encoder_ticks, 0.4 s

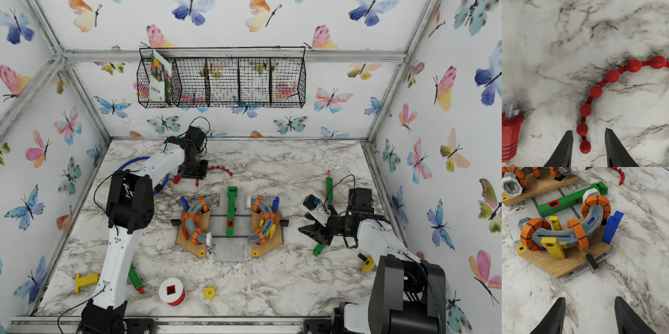R joints -10 79 39 -28 -46 -60, 283 -229 107, 39 67 -63, 87 -50 1, 51. L joints -18 143 123 -55 -2 -12, 522 145 31, 27 -4 -96, -10 -100 1, 33. Camera -122 -60 883, 63 0 -78, 0 -100 0
1937,2945,2497,1729,1527,1365,51,1840,3677,3453,1426,2026,1906,33

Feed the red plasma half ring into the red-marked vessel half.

1937,2945,2497,1729,1527,1365,51,1847,3689,3440,1442,2027,1913,33
